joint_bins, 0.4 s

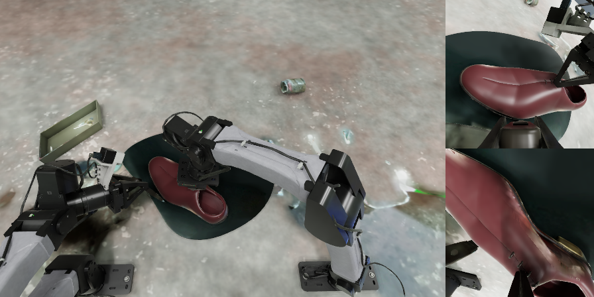R joints 55 122 105 -65 -11 56, 224 63 89, -9 22 -97, -2 -97 -22, 0. L joints 0 48 20 -17 47 4, 222 205 116, 48 -72 -50, -54 -69 48, 31. Camera -4 1 724, 48 -3 -88, -1 -100 2

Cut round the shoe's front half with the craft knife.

128 128 127 128 128 128 0 146 166 145 113 151 167 0
